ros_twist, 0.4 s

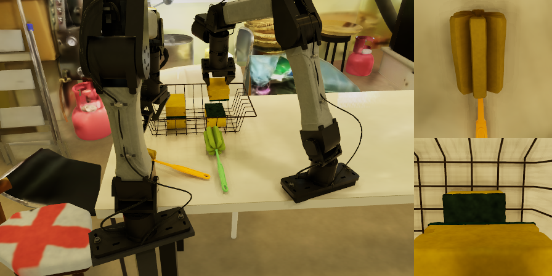R 419 -124 127, 23 -9 -97, -29 -96 2, 54. L 241 147 140, 4 7 -100, 78 -63 -2, 80. Camera -505 286 557, 79 -32 -53, -37 -93 0

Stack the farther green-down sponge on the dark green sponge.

right_twist: {linear: {x: -0.002, y: 0.001, z: 0.002}, angular: {x: 0.00, y: 0.00, z: -0.01}}
right_gripper: {position: 0.041}
left_twist: {linear: {x: 0.000, y: 0.000, z: 0.000}, angular: {x: 0.00, y: 0.00, z: 0.00}}
left_gripper: {position: 0.080}
